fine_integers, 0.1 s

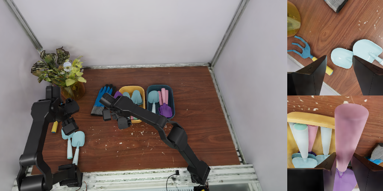R 317 81 105, 35 8 -93, -17 99 2, 17. L 268 338 175, 30 4 -95, -80 -53 -27, 37. Camera -111 -21 967, 53 -3 -84, -3 -100 1
31729,8095,10511,-2300,27648,786,1731,26753,33785,17511,-25817,14118,-3633,3722

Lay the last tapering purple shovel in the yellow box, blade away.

36076,6010,10427,-303,27631,526,0,26760,33789,17536,-25821,14111,-3647,3736
